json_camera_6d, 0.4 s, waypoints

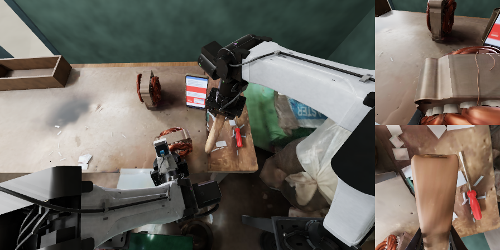R 110 -30 547, 3 43 90, 92 34 -19, 32. L -72 90 535, -30 -57 77, 95 -29 15, 33. Camera 563, -4 -44 -90
{"right": {"position": [0.110, -0.030, 0.547], "rotation": [0.393, -0.833, 0.390, 0.919, 0.343, -0.194], "gripper": 0.032}, "left": {"position": [-0.072, 0.090, 0.535], "rotation": [-0.134, -0.769, -0.625, 0.945, -0.289, 0.153], "gripper": 0.033}}

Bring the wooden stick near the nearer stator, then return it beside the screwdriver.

{"right": {"position": [0.151, -0.111, 0.608], "rotation": [0.355, -0.841, 0.408, 0.934, 0.298, -0.198], "gripper": 0.000}, "left": {"position": [-0.072, 0.090, 0.535], "rotation": [-0.133, -0.770, -0.624, 0.945, -0.288, 0.153], "gripper": 0.000}}
